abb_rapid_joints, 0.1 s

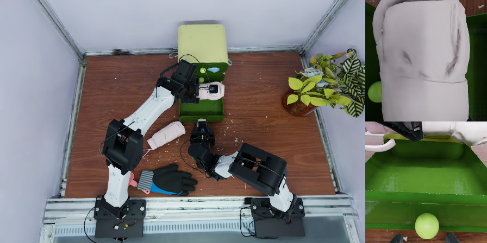R joints 59 122 43 50 55 22, 332 -24 35, 96 0 -29, 1 -100 4, 41. L joints -31 125 106 -38 11 62, 454 -7 117, 36 -45 -82, -91 1 -40, 48. Camera 15 45 927, 35 1 -93, -1 -100 -2
T_ROB_R: MoveAbsJ [58.8,121.5,42.6,50.4,54.9,21.6], vmax, fine, tool0;
T_ROB_R: g_MoveTo 41.4;
T_ROB_L: MoveAbsJ [-31.1,125.5,106.2,-37.9,11.5,62.1], vmax, fine, tool0;
T_ROB_L: g_MoveTo 48.0;

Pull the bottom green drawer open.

T_ROB_R: MoveAbsJ [58.9,120.3,42.5,50.5,56.1,22.8], vmax, fine, tool0;
T_ROB_R: g_MoveTo 41.7;
T_ROB_L: MoveAbsJ [-30.9,127.2,107.9,-38.8,11.0,62.0], vmax, fine, tool0;
T_ROB_L: g_MoveTo 17.8;
